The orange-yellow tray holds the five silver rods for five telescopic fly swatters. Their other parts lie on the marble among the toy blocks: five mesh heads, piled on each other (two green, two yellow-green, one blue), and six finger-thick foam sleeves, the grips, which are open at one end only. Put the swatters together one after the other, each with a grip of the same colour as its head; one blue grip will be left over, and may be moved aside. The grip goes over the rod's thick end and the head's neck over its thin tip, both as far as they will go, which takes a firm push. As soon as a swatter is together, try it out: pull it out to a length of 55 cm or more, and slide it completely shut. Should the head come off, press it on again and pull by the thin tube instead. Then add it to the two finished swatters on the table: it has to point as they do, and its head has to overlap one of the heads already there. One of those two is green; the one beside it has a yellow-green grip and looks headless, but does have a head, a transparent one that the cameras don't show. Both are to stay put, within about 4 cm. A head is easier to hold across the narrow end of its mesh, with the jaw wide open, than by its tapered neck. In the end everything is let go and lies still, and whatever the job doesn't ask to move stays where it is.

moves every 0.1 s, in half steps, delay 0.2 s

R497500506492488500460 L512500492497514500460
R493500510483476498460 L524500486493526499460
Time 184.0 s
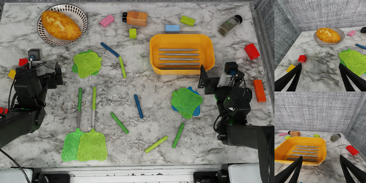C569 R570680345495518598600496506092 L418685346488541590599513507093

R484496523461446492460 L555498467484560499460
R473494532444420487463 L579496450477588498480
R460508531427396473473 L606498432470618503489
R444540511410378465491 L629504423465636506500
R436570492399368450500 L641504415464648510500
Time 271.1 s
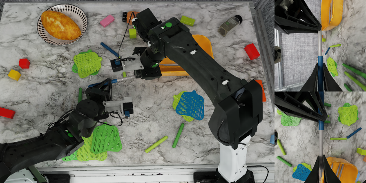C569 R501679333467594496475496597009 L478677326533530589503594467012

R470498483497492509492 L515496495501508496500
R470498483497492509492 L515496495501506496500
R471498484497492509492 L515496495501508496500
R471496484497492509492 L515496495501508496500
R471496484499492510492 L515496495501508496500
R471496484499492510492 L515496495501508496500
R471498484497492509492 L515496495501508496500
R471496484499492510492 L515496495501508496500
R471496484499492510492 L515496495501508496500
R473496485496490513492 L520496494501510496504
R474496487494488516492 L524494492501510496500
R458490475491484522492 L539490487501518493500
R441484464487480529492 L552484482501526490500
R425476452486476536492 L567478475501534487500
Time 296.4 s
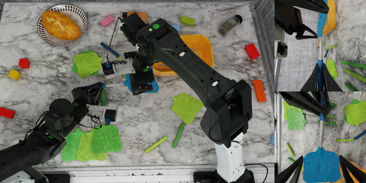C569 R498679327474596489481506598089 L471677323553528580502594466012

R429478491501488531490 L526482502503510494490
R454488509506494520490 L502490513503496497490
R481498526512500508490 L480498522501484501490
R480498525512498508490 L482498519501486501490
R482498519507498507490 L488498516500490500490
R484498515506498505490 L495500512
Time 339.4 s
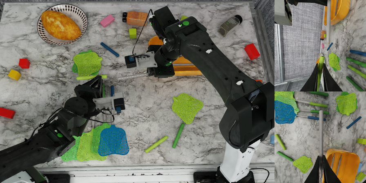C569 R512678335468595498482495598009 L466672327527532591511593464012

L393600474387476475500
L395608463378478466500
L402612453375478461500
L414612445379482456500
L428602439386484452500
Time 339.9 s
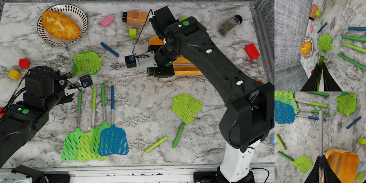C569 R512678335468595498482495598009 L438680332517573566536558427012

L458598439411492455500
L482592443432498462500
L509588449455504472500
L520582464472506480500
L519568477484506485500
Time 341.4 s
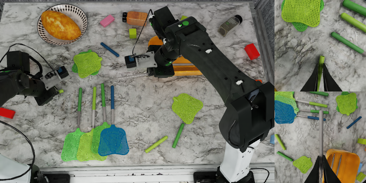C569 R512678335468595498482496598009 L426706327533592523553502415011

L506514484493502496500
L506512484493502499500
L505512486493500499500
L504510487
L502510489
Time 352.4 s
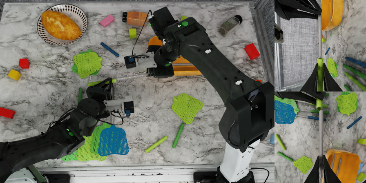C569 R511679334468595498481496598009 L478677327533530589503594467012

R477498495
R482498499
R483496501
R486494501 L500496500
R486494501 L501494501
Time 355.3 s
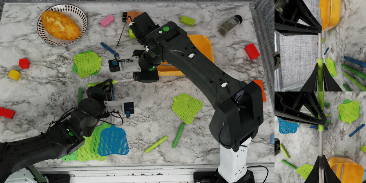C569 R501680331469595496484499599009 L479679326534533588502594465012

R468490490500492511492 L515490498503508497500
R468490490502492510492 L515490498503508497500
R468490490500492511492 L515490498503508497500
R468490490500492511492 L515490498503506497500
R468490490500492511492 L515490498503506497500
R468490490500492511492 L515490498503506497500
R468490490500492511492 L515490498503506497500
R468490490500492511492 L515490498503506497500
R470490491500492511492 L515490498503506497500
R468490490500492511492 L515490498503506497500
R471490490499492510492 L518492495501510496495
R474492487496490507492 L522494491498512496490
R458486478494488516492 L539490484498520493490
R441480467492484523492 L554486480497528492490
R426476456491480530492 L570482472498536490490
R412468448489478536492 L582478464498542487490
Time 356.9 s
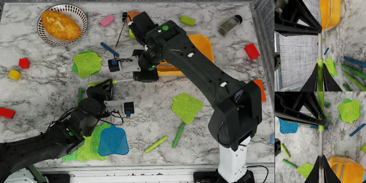C569 R501679331470595495484500599009 L479678326534533588503593464012

R394460437485474543492 L596472458501550484490
R377454427483470550492 L609466451501558482490
R357450422483468550492 L610464449501558482490
R340448417484466553492 L613462449501558482490
R320446412485464554492 L614460448504560481490
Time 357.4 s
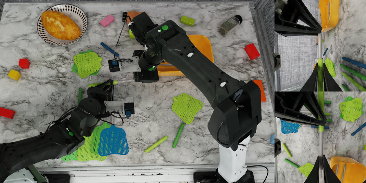C569 R501680330471595493486503599009 L479679326535534587503593462012

R304442405487464559492 L620456447505562480504
R307438408487464564492 L620452447506562479500
R310432411489464571492 L621448449508562477500
R310428414490462575492 L623444450509562476490
R311426415490462578492 L623442450509562476490
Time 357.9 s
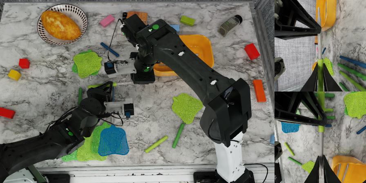C569 R501682328480597491488507599009 L479681325534538586501591459012

R310426417490460578492 L623442450509562476504
R310426417490460578492 L623442450509562476500
R310426417490460578492 L624442451509562476490
R310426417490460578492 L624442451510562474490
R310426417490460578492 L624442451510562474504
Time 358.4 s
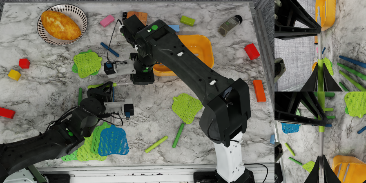C569 R501682328480598491489507599009 L479681325534538586501591459012

R312426418490460578492 L624440451510562474500
R312426418490460578492 L624442451510562474490
R312426418492460580492 L624442451510562474490
R312426418492460580492 L624442451510562474504
R500500500500500500492 L500500500500500500500
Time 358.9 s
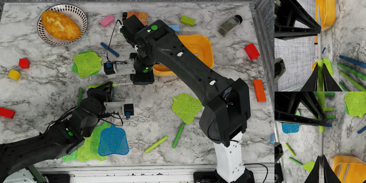C569 R501682328480598491489507599009 L479681325534538586501591459012

hold
R501500499 L497502503500502500490
hold
R500496503502494504492 L500498506503500500507
R502492510505490507492 L503494508506496500500
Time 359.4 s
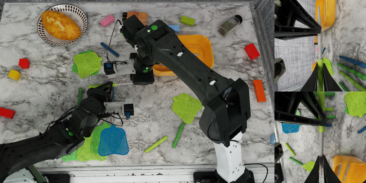C569 R501682328481598491489507599009 L479681325535538586501591459012

R505488518509486508492 L505486515510492501500
R508482527513482512492 L508480521514486502500
R508478529515480514492 L507476522516484504500
R507476531515478514492 L505474521517482502500
R502476524513482512492 L501474517516486501500
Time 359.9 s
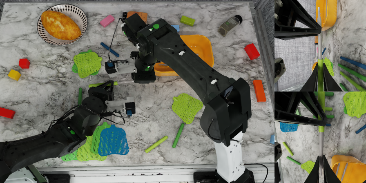C569 R502682331479598492485505599009 L480681327532537587501592460012

R501476517512486511492 L499476516514488499500
R499482510509490508492 L498484511511490500500
R500482508506492508492 L497486509510492498500
R502482504505494507492 L499486507510494498500
R502484504505494507492 L499486507510494498500
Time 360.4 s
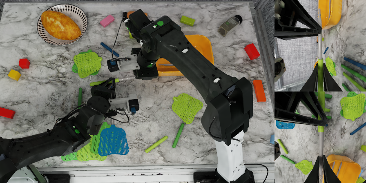C569 R502680333477597495479500598009 L480679328528535590502593463012

R502484504505496507492 L499486507507496498500
R501484501503496506492 L497488506506496497500
R501488499 L499492504
R501492496
R500498494 L497502500
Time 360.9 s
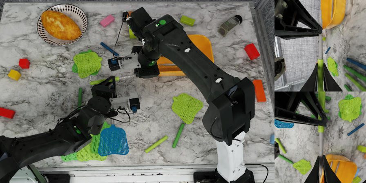C569 R502679335475597497477497597009 L481677329526531591503595467012

R498500493 L497506500
R500502492 L496508499
R498502493 L497508500
R500502492 L497508500
R498502493 L497508500
R500502494 L497508500
R498500496 L496506499
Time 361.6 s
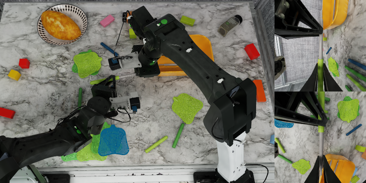C569 R502678335474597498476496597009 L481677329526530592504595468012

R498500496 L497506500
R498500496 L497504500
R487496488496498507492 L511500497499508499504
R474494481495496514492 L525496493500516497500
R458488472492492520492 L541490489501524493500
R442480463490488526492 L557484482501532490500
R425474452487484532492 L571480476501538487500
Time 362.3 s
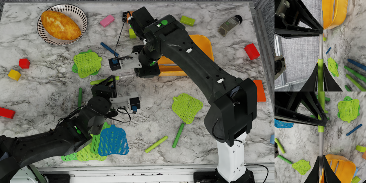C569 R502679335474596497477496597009 L481677329527530591504594467012

R410468441483480536492 L585474470501544484500
R387460425479476546492 L605468461501556482500
R364450409475470553492 L625462450501566479500
R355452409478470550492 L618460452501562479500
R357454416483470544492 L603462457501554482500
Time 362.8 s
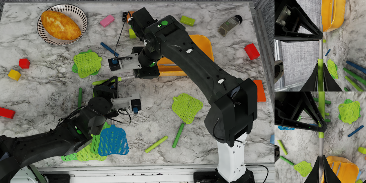C569 R499678331469595493477500597009 L485677327534531589503594466012

R353458421486472542492 L589464460502548483500
R338458415485472543492 L589464460504548484500
R340460417486472544492 L589464460504550484500
R343460417486470547492 L589464460504550487500
R345462417488468549492 L590464458504550487500
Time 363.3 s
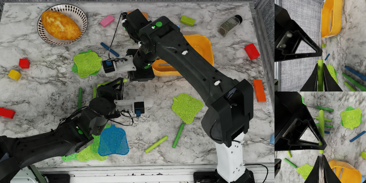C569 R496677329469595490477502597009 L487676327538530587505594465012

R345462417488468549492 L592464457504550487500
R345462417488468549492 L592464457504550487500
R345462417486466550492 L592464457504550487500
R345460417486466550492 L592464457504550487500
R345462417486466550492 L592464457504550487500
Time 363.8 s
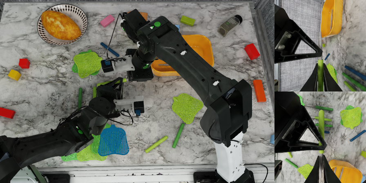C569 R496677329470595491478503598009 L487676327538530587505594465012

R345462417486466550492 L592464457505550488500
R345462417488466551492 L592464457505550488500
R345462417488466551492 L592464457505550488500
R345462417488466551492 L592464457505550488500
R345462417488466551492 L592464457505552488500
R500500500500500500492 L500500500500500500500
hold
R503500500 L496502504
L497502503
hold
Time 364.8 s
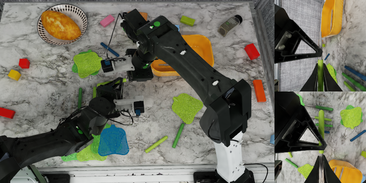C569 R496677329470595490478503598009 L487676327538530587506593465012

R496498499 L496502502
R496498499 L496500502
R496498499501498501540 L494502503501502501490
R496498499501498501540 L496502502
R504500504503500497540 L494504500
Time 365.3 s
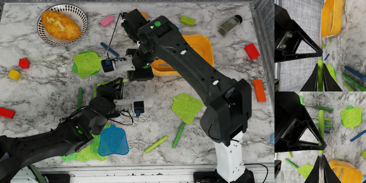C569 R495677329467594489477504597020 L488676327540530587506593465012

R525508520507506487540 L487512502499496507490
R529516522506506484538 L485512502499494507490
R529516522506506484519 L485512502499494507490
R528516520506506484500 L485514502497494509490
R523516516505506486500 L486514501497494509490
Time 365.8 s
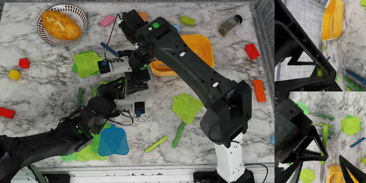C569 R492675327463592487474504597091 L490675326543528586508594466012

R520512513505504488500 L486514501497494506490
R515510511503504491500 L489514500497496506490
R519496509500504494500 L491512497497498506490
R521480506 L494512497
R547476502500516497500 L470510494
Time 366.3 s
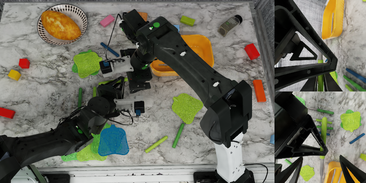C569 R495676328469594490476502597091 L488675327541529587507594466012

R569478499501530499500 L449506491
R601510485503554494500 L399500483503502500490
R614528483508574494500 L369486477507506498490
R617552486511588494500 L385482477508508497490
R613568499514596494500 L423480480508514497490
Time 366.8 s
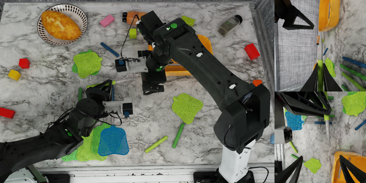C569 R513678324474596492499507600091 L470679325534532588505593464012

R598576512515592495500 L482488484504518498490
R587578521515584495500 L509500484500520500490
R558568532517562499500 L521500489500516500490
R537562537517544502500 L518498492501512499490
R514544538517528505500 L514496494501510499490
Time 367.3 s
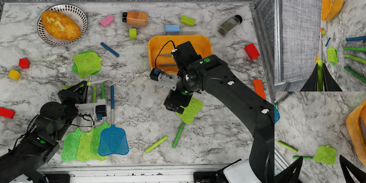C569 R537695318484599505550504586091 L459677324536529589505594467012

R504530534514516505500 L513496495501508499490
R495516528512508505500 L510496495503506497490
R495510520509506505500 L507496498
R495512512504504504500 L503494500
R496512504 L503492503
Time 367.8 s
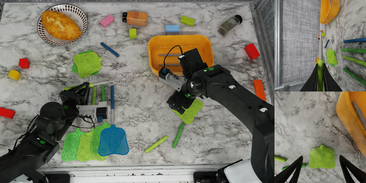C569 R540700322484598513560499580091 L460678323539530587503594466012

R496510504 L501492501
R497510503 L500494503
R496510502
R497506500
R497504500
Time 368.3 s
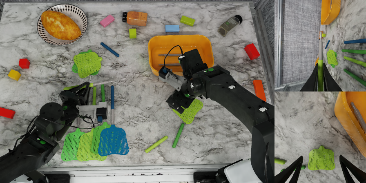C569 R540702322483598514561499580091 L460677323540528587504595468012

hold
hold
hold
hold
R504520496497502500500
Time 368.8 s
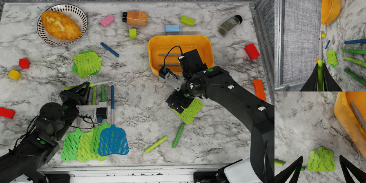C569 R540702323483598514561499579091 L460677323540528587504595468012

R508534497496504499500
R510538498496504499500
R509532503
R503524506
R502514507
R502510504
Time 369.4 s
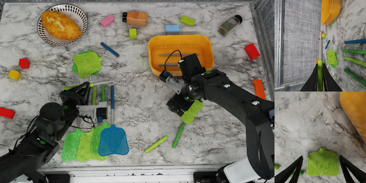C569 R541709321484598511562501578091 L460677323540528587504595468012

R503510503
R503508503
R504506501
R504506501
R506506497
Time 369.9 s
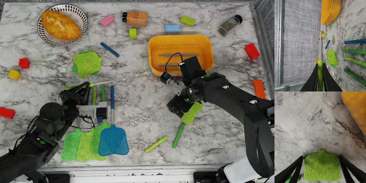C569 R542711321484598512563501578091 L460677323540528587504595468012

R508508494
R511508488
R514508485
R514508485
R514508485496498496500
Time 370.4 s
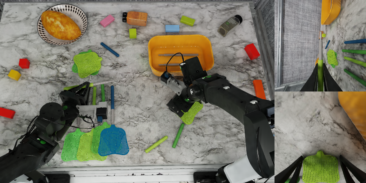C569 R542711322482597515563500578091 L460677323540528587504595468012

R514508485494500495500
R514508485494500495500
R514508485494500495500
R514508485494498495500
R514508485496500496500
R514508485496500496500
R511506485494500495500
